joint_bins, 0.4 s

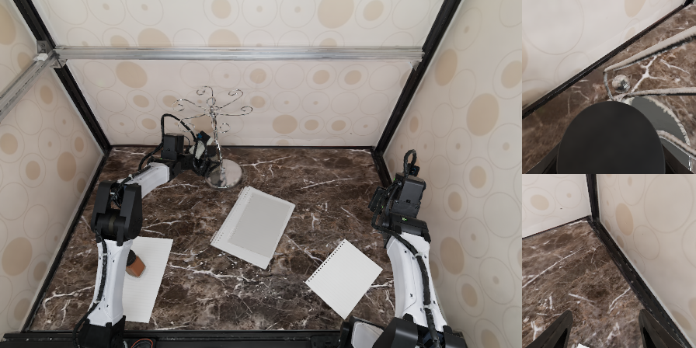R joints -17 67 54 -24 10 7, 333 -441 222, 70 -39 -60, -49 -87 0, 65. L joints -10 140 109 -6 30 20, 616 111 79, 59 -61 -52, -72 -70 1, 68. Camera -124 -57 886, 64 -2 -77, -1 -100 1

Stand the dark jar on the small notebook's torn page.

128 128 128 128 128 128 174 128 128 128 127 128 128 161
